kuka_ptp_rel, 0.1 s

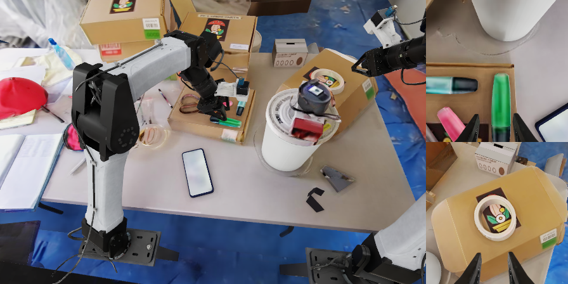R joints -12 113 106 -49 -23 -30, 506 -338 207, 58 28 -76, 42 -91 -1, 32. L joints -24 126 112 -68 28 74, 388 43 114, -7 -47 -88, -99 17 -1, 40. Camera -26 11 621, 51 10 -85, 10 -99 -5

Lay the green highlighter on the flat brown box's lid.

R: GRIP(32.5)
L: PTP_REL {A1 0.30, A2 -3.25, A3 -2.16, A4 -1.27, A5 0.03, A6 0.39}
L: GRIP(41.2)
